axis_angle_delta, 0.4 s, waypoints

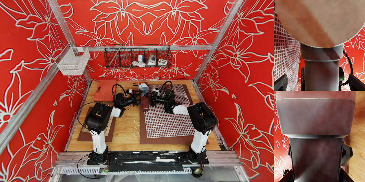R 383 1 181, 26 96 -6, -10 -4 -99, 55. L 404 32 172, 44 -90 -1, 8 3 100, 94. Camera -136 63 872, 65 1 -76, 0 -100 -1

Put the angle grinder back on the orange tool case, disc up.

right position: -0.1 0.0 2.7; rotation: 0.35 -0.94 0.00 8.5; gripper: 1.5
left position: 2.1 -3.0 0.9; rotation: -0.45 -0.60 0.66 2.4; gripper: 9.4
